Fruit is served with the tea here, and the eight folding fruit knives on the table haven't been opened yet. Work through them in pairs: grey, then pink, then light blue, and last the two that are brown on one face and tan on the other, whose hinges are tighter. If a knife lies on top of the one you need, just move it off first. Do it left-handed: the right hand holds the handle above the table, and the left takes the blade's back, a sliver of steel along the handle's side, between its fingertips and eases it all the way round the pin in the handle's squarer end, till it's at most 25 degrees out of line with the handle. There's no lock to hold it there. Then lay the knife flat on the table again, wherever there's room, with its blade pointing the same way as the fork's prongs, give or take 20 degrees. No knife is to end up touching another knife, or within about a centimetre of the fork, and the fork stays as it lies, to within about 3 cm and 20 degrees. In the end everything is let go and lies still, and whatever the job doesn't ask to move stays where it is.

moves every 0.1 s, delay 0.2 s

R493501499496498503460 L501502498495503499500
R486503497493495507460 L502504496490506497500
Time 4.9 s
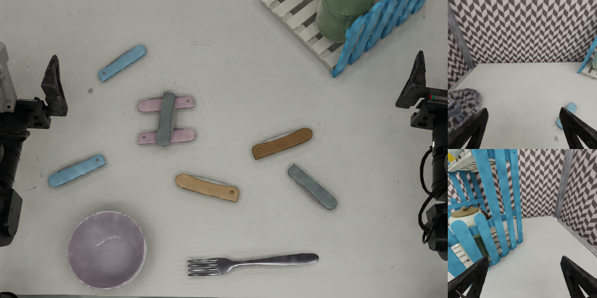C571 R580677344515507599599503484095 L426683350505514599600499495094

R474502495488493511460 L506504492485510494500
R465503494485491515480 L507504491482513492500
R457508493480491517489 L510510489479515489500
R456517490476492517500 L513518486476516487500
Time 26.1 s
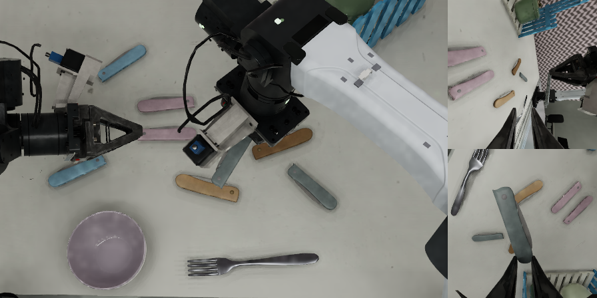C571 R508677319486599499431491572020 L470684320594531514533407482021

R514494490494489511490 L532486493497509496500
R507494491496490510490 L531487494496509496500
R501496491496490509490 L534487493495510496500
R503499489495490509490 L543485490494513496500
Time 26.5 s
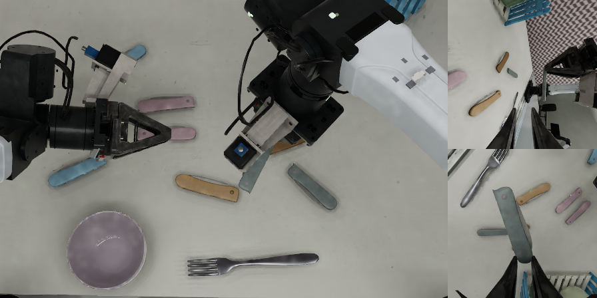C571 R515675317477597495426486566020 L481680317596527502527405482021

R501499492495493507490 L533487492496510497500
R499500494496495505490 L529488493496509497500
R495501494496496504490 L527490494496509498500
R495502494496498503490 L530491493496510498500
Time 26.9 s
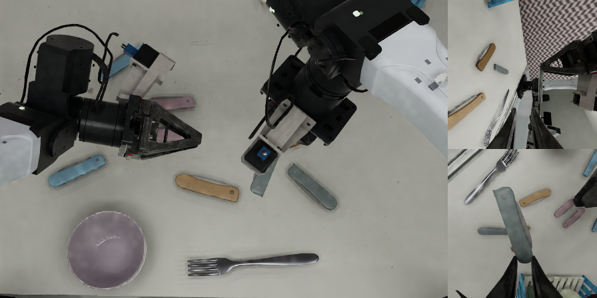C571 R517674316473596492422483561020 L491677315597524490522404485021

R495502494496499502490 L528491491496509498500
R495502494496499502490 L522492492496507498500
R495502495496499502490 L514494495498505498500
R495502495496499502490 L513494497499505498500
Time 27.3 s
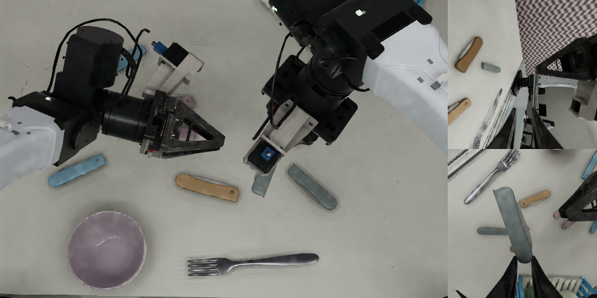C571 R517674316472596491422482560020 L499676312595522480520403489021

R495502494496499502490 L513494497499505499500
R495502494496499502490 L514494496499505499500
R495502495496499502490 L514495495499505499500
R495502495496499502490 L512497494498505500500
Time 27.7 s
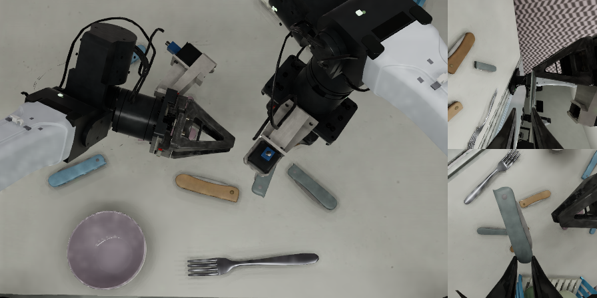C571 R517674316472596491422482559020 L502675312595520476518402489021

R495502494496499502490 L512497495498505500500
R495502495496500502490 L511497495499504500500
R495502495496500502490 L508497495499503500500
R495502495496500502490 L505499495
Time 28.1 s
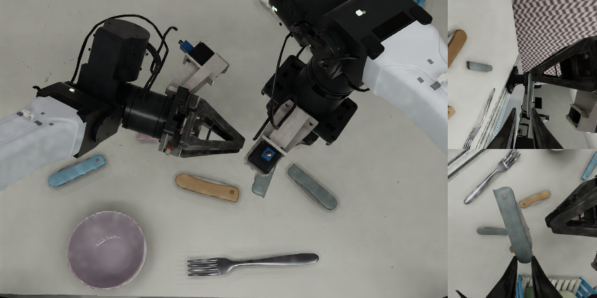C571 R517674316472596491421482559020 L505674311594519472517402490021

R495502494496500502490 L504499497
R495502494496500502490 L504499497
R496502495496500501490 L504499497
R496502496497500501490 L504499497
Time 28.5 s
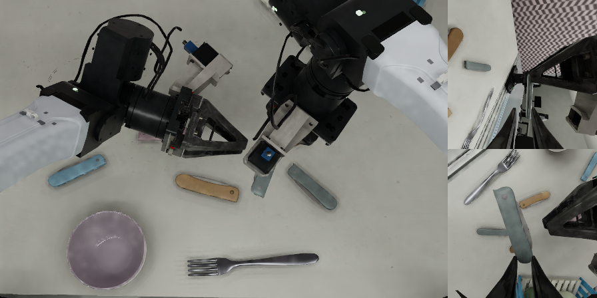C571 R517674315471595491421482559020 L505674311594519471517402491021

R497502497497500501490 L504499497
R497502497497500501490 L504499497
R497502497497500501490 L504499497
R497502497497500501490 L502499499
R497502497497500501490
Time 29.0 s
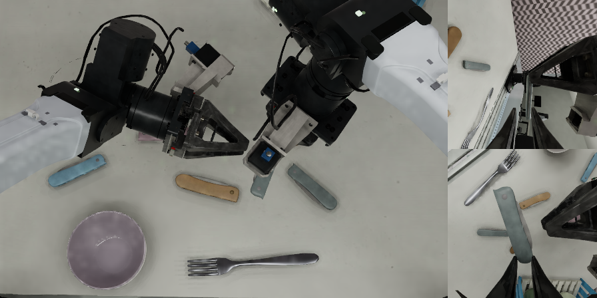C571 R516674315471595490421482559020 L506674310594519470517402491021

R497502497
R498502497
R498502498
R498502498
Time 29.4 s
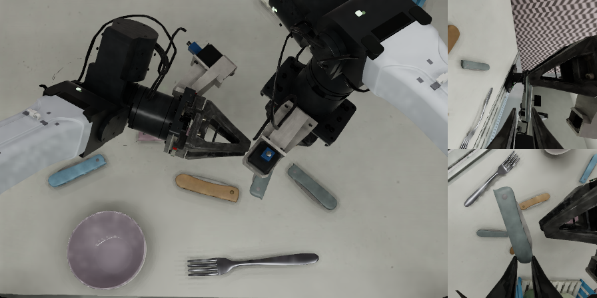C571 R516674315470595490422482559020 L506674310593519470517402491021

R498502498
R498502498
R498502498 L503500496501501500500
R499502498 L505499493501502499500
R499502499 L506499491501503499500
